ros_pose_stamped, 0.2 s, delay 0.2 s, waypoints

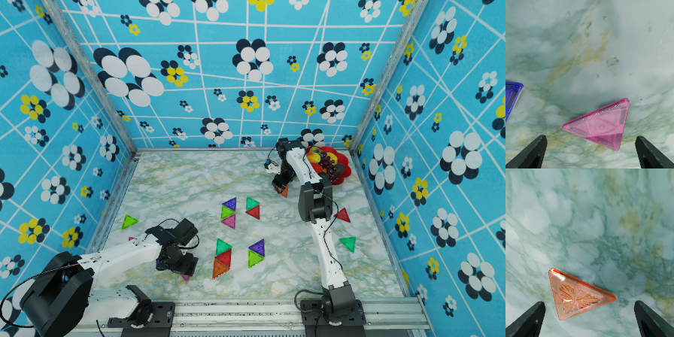R 499 -201 24, -1 -1 -100, 76 -65 -1, 84. L 139 207 26, -2 1 -100, -21 -98 -1, 83. Camera -116 -49 898, 64 -1 -77, -1 -100 0
right_pose: {position: {x: 0.4990, y: -0.2012, z: 0.0243}, orientation: {x: -0.907, y: -0.420, z: 0.007, w: 0.000}}
right_gripper: {position: 0.0841}
left_pose: {position: {x: 0.1391, y: 0.2066, z: 0.0263}, orientation: {x: -0.994, y: 0.104, z: 0.011, w: 0.006}}
left_gripper: {position: 0.0833}

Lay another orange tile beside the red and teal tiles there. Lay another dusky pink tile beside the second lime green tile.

right_pose: {position: {x: 0.4972, y: -0.1981, z: 0.0263}, orientation: {x: -0.908, y: -0.420, z: 0.006, w: 0.002}}
right_gripper: {position: 0.0847}
left_pose: {position: {x: 0.1401, y: 0.2067, z: 0.0267}, orientation: {x: -0.995, y: 0.104, z: 0.006, w: 0.005}}
left_gripper: {position: 0.0848}
